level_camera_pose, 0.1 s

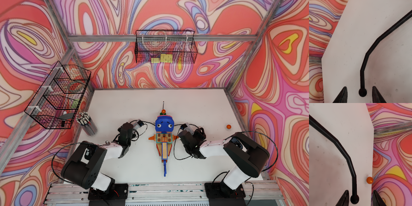R 292 818 436, 52 31 79, 38 -92 11, 32. L -167 818 473, -9 49 87, 56 75 -36, 34. Camera 891, 0 78 63, 100 0 0
R573704359552531579538408511032 L458704368491549587556575464034

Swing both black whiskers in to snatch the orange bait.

R572706359550534580540409514032 L458705369491550586554575462033
